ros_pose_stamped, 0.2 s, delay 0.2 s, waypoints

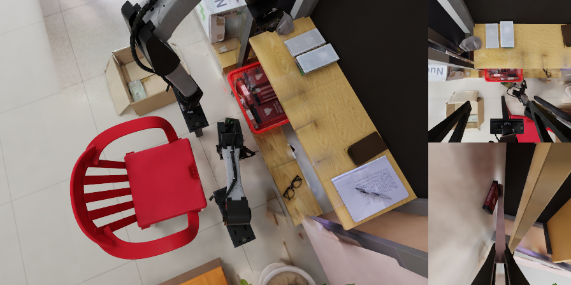R 239 -28 119, 88 -36 -32, 34 -1 94, 12. L 279 277 766, 47 -1 -88, 0 -100 1, 93. Camera -26 -98 1232, 8 19 -98, 93 -37 0
right_pose: {position: {x: 0.2385, y: -0.0282, z: 0.1189}, orientation: {x: 0.648, y: 0.490, z: 0.295, w: 0.504}}
right_gripper: {position: 0.0122}
left_pose: {position: {x: 0.2793, y: 0.2770, z: 0.7657}, orientation: {x: 0.970, y: 0.004, z: 0.244, w: 0.005}}
left_gripper: {position: 0.0932}

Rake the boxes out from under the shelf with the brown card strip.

right_pose: {position: {x: 0.2214, y: -0.0386, z: 0.1149}, orientation: {x: 0.650, y: 0.507, z: 0.268, w: 0.498}}
right_gripper: {position: 0.0000}
left_pose: {position: {x: 0.2792, y: 0.2769, z: 0.7659}, orientation: {x: 0.970, y: 0.004, z: 0.245, w: 0.006}}
